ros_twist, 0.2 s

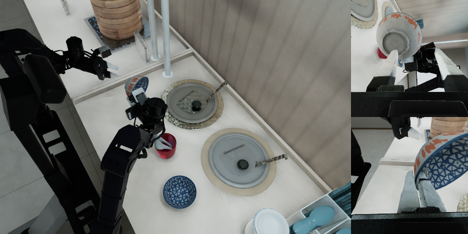R 321 39 185, -2 100 -9, 100 1 -4, 5. L 329 140 233, 61 -79 -10, -7 -18 98, 56. Camera 113 -559 920, 33 47 -82, 81 -59 -1

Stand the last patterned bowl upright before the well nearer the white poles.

right_twist: {linear: {x: -0.025, y: -0.025, z: -0.050}, angular: {x: -0.50, y: -0.36, z: 0.16}}
right_gripper: {position: 0.000}
left_twist: {linear: {x: -0.012, y: 0.017, z: 0.003}, angular: {x: 0.18, y: -0.52, z: -0.34}}
left_gripper: {position: 0.042}
